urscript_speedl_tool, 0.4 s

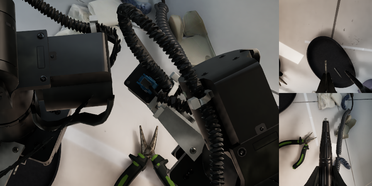R 72 646 219, -15 85 51, 64 -31 70, 23. L -121 701 226, -1 100 0, -94 -1 33, 1. Camera 753, 1 93 38, 100 -1 0

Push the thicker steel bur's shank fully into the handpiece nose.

speedl(in_tool([-0.001, -0.001, 0.001, -0.13, 0.00, -0.07]), a=5) # right
rq_move(255) # right
speedl(in_tool([-0.011, 0.023, -0.014, 0.00, 0.01, -0.15]), a=5) # left
rq_move(255) # left
